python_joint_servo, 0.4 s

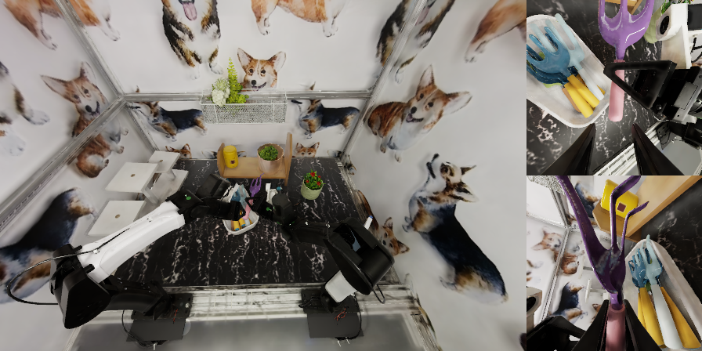R joints 33 93 37 42 -18 68, 345 -8 155, 60 76 -24, 10 -37 -92, 19. L joints -40 86 73 -43 11 -30, 274 33 186, 29 -48 -83, -30 -87 40, 45. Camera -50 -55 790, 65 -2 -76, -3 -100 0
right.servo_j([0.574, 1.623, 0.650, 0.740, -0.312, 1.183])
right.gripper.move(0.019)
left.servo_j([-0.690, 1.509, 1.274, -0.754, 0.184, -0.520])
left.gripper.move(0.045)

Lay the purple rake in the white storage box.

right.servo_j([0.575, 1.635, 0.639, 0.821, -0.357, 1.213])
right.gripper.move(0.000)
left.servo_j([-0.681, 1.523, 1.276, -0.732, 0.214, -0.489])
left.gripper.move(0.046)
